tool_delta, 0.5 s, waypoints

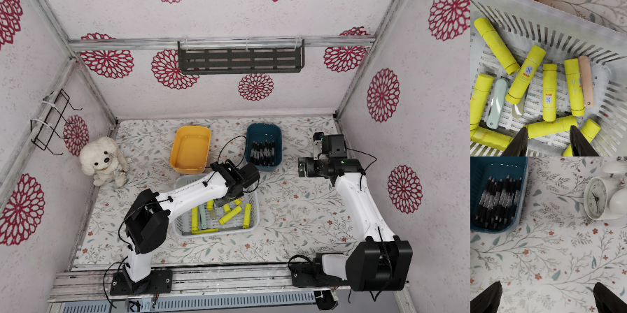R 288 755 464, -2 83 56, 100 -1 5, 90. L -34 837 382, -16 94 30, 90 1 43, 42. Camera 951, 1 83 55, 100 -1 0

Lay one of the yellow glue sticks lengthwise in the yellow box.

R499500500500500500502 L491510547496499500499
